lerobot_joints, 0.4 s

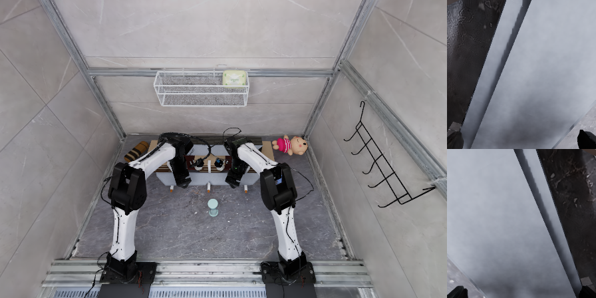R joints 26 127 106 -69 0 -41, 388 -125 62, -1 -1 -100, 91 -41 0, 89. L joints -23 125 104 -69 -1 44, 390 146 63, -1 1 -100, -92 -40 0, 89. Camera -125 -53 888, 65 -1 -76, 0 -100 0
{"right_j1.pos": 25.6, "right_j2.pos": 126.9, "right_j3.pos": 106.3, "right_j4.pos": -69.2, "right_j5.pos": 0.3, "right_j6.pos": -41.0, "right_grip.pos": 99, "left_j1.pos": -22.6, "left_j2.pos": 124.8, "left_j3.pos": 104.2, "left_j4.pos": -69.4, "left_j5.pos": -0.9, "left_j6.pos": 44.1, "left_grip.pos": 99}

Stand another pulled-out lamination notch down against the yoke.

{"right_j1.pos": 25.4, "right_j2.pos": 127.1, "right_j3.pos": 106.6, "right_j4.pos": -69.3, "right_j5.pos": -0.2, "right_j6.pos": -41.6, "right_grip.pos": 100, "left_j1.pos": -22.1, "left_j2.pos": 125.6, "left_j3.pos": 105.4, "left_j4.pos": -70.0, "left_j5.pos": -0.7, "left_j6.pos": 44.8, "left_grip.pos": 100}
